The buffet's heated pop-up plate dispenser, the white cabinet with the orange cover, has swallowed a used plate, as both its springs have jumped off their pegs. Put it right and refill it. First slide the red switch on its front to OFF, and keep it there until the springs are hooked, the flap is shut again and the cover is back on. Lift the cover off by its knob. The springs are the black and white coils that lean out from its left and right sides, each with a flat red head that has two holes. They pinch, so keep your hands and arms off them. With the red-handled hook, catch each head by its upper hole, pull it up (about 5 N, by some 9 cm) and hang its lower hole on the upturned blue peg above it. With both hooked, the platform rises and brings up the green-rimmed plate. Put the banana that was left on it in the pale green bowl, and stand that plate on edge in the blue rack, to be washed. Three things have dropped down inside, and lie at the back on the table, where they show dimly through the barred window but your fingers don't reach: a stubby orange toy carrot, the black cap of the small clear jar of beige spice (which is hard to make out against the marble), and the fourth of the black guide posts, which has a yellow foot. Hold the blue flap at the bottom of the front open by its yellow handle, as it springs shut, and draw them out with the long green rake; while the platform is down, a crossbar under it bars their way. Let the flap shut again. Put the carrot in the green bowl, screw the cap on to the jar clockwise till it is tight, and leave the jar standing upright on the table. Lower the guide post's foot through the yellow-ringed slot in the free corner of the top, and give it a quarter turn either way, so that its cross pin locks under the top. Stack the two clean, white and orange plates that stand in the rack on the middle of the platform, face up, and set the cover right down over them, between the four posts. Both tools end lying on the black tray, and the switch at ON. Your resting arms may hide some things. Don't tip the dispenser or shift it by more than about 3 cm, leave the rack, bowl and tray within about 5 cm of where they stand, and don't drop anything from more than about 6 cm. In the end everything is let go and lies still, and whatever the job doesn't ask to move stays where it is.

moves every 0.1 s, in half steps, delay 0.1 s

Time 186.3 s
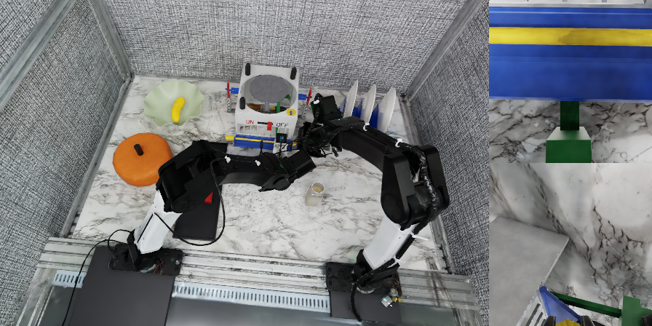C559 R544698386466586539489537408017 L528710373505575566600501491020

hold
L498502500486498501490
L494506503474498502490
L496504502474498502490
L498502502482498502490
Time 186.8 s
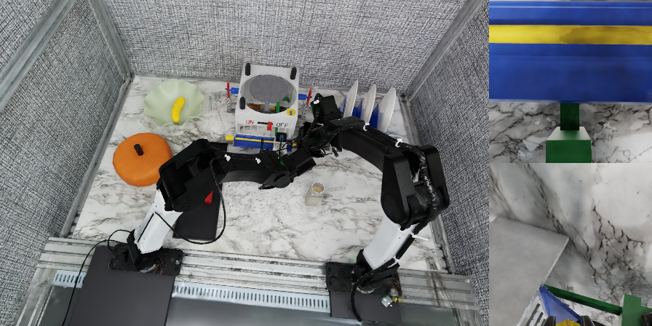C559 R544698386466586539489537408017 L527710374504579561600501492020

L492504483488500501490
L489506471492502501490
L485504465
L482496461
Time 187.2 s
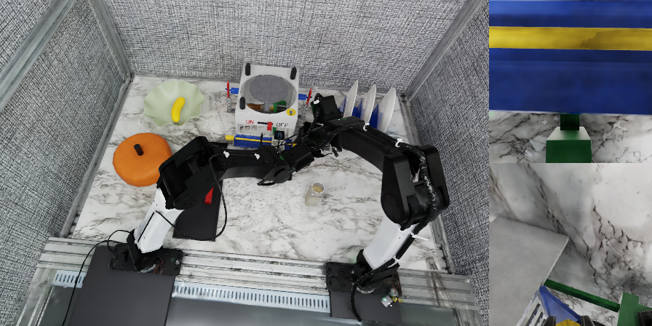C559 R544698386466586539489537408017 L524713373502582557600504492020

L486480457
L485476451499500494490
L487476445499502492490
L487478445499502492490
